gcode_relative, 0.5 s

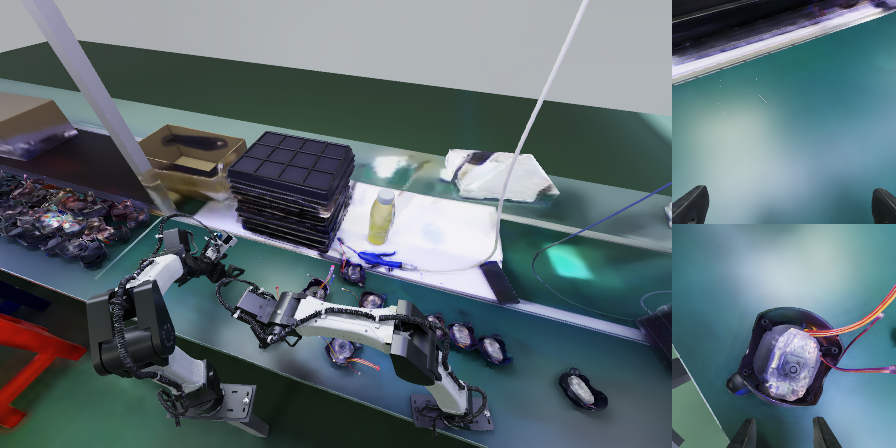R 165 171 104, 32 30 -90, 70 -71 1, 32. L 358 340 105, 56 -46 -69, -63 -78 2, 91. Camera -118 -3 831, 68 1 -73, 4 -100 2

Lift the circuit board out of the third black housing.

T1 G91 G1 X11.9 Y5.3 Z-21.6 A0.0 B0.0 C0.0 S32.4
T2 G91 G1 X-0.9 Y-0.9 Z-0.1 A-0.2 B0.2 C-0.1 S91.5
